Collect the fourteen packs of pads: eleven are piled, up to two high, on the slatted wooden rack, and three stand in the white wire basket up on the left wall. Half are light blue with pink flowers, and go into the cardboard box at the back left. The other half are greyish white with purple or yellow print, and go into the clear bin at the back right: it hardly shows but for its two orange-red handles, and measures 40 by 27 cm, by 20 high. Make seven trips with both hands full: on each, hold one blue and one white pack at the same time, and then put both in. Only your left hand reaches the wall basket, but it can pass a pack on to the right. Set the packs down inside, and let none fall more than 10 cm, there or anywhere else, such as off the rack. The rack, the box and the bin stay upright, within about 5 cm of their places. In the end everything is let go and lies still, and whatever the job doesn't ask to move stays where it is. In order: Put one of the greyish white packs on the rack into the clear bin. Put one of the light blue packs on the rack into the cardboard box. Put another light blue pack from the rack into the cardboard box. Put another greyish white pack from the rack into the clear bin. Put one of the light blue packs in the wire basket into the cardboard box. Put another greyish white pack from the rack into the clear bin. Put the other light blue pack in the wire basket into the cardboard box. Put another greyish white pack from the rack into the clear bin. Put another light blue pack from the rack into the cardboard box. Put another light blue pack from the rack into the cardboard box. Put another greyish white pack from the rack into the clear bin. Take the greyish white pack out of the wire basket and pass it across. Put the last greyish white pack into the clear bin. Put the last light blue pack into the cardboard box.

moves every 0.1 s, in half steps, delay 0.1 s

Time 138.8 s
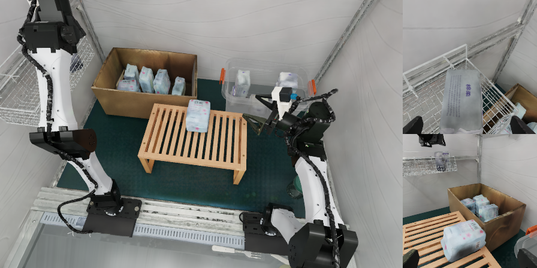C558 R542630360416501555555501584091 L388603408439542567572493569084

L472542516493496495500
L461566527491496491500
L463576537489498489500
L473568540492502489500
L483558541493504491500
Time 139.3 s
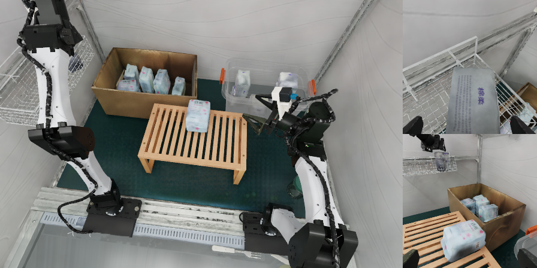C558 R542630360416501555555501584091 L382611410439548563569494572084

L492540529497504492500
L499526520
L502518512
L501514508
L501512506
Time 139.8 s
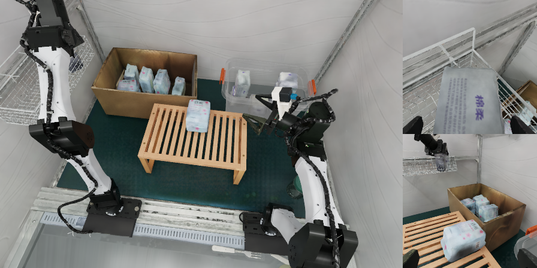C558 R542630360416501555555501584091 L381616414441551563570493571084

L499512506
L499510504498500500492
L498506502498500500492
L500502500500500500484
L500500500500500500484
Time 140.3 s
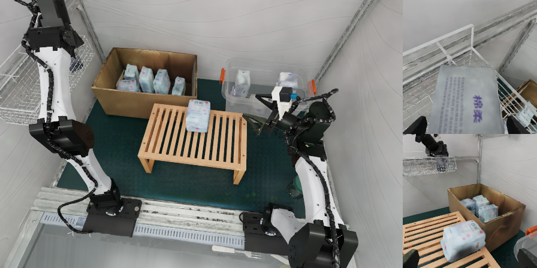C558 R542630360416501555555501584091 L381618414442551563570493571074

L500500500500500500484
L500498498500500500484
L500498498500500500484
L500498498500500500484
L500498498500500500484
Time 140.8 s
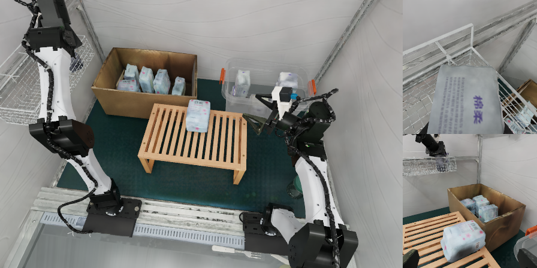C558 R542630360416501555555501584091 L381618415442551563570493571053

L500498498500500500492
L500498498500500500492
L500476488500500502492
L501452478
L500416458509500509490
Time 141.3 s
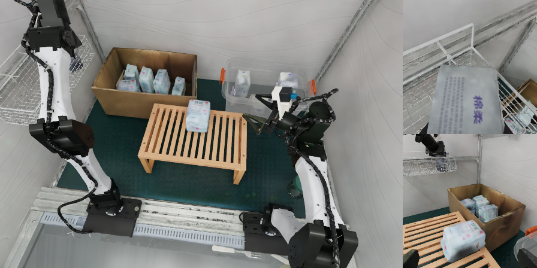C558 R542630360416501555555501584091 L381617414442551563570492571053

L500398441514498516490
L504398427515500522490
L509378416520502530490
L527366416529510533490
L542366424533518534490
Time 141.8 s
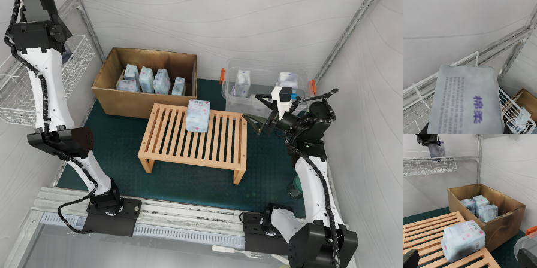C558 R542630360416501555555501584091 L381600405439540568572492569053

L559382444534528530490
L570394464534534528490
L574408480531538524490
L577416484529540520490
L557436492522532515490
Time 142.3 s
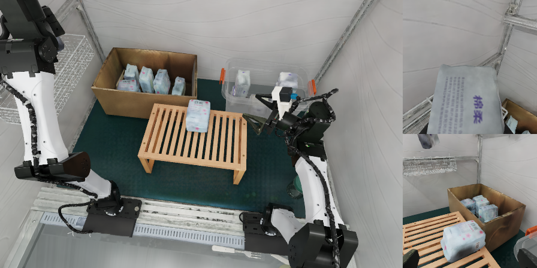C558 R542630360416501555555501584091 L391582393446518582583492556053

L538456497515522510490
L523472503509512507490
L515484508507508505490
L513486506505506505490
L513486506505506505490
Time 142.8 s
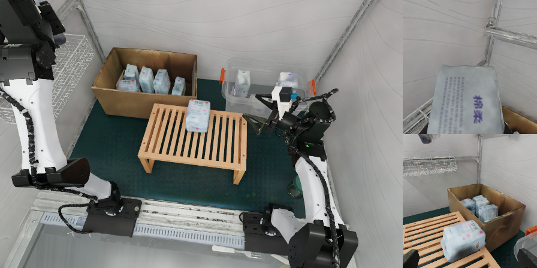C558 R542630360416501555555501584091 L395577392453511588588492548053

L513486504504506503490
L506490503504504501490
L504492499
L502496500
hold
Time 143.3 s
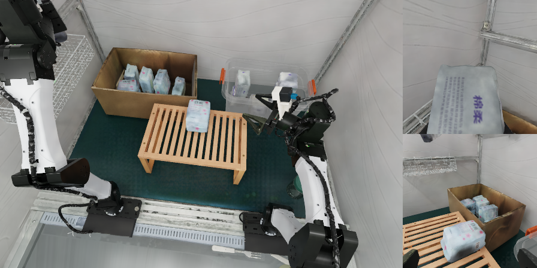C558 R542630360416501555555501584091 L397575393456509589589493545053

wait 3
R495498495500496502500 L523482489506512503490
R490496487501494504500 L545464478515524506490
R483494482501490506500 L572448466521538509490
R479496477501486508500 L589436456528546510490
R474500473499484508500 L597440455527554508490
